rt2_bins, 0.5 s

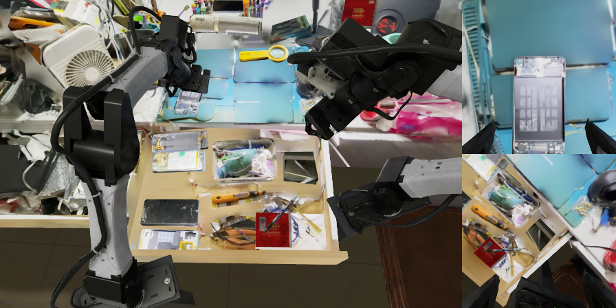R 173 -199 182, 33 14 -93, 42 -91 1, 85. L 481 33 48, 38 -22 -90, -51 -86 0, 92. Camera -110 69 714, 45 -10 -89, -32 -94 -6

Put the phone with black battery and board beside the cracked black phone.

0 128 128 128 129 128 128 20 128 128 128 128 128 128 0
